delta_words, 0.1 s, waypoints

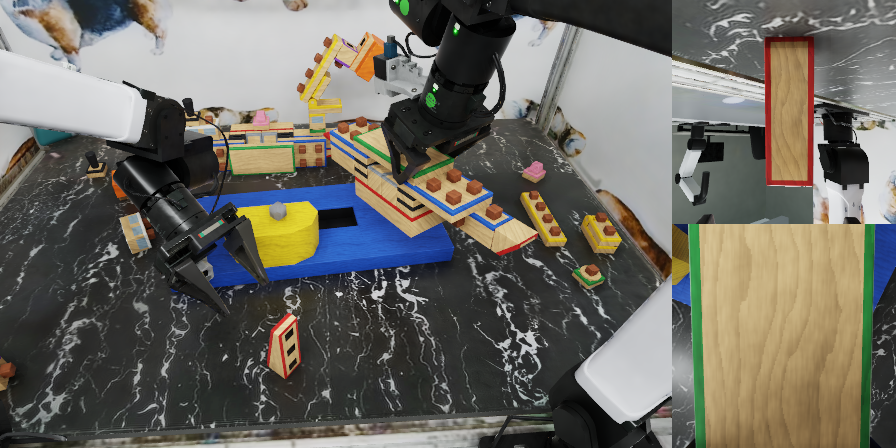R 106 302 445, -13 96 24, 84 -2 54, 64. L -111 396 323, 65 56 -51, 62 -1 78, 56. Camera 505, 0 67 74, 100 0 0

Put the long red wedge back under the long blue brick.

R right 1 up 5 tipaway 1 tipleft 1 close 40 L up 3 near 3 tipnear 2 open 1
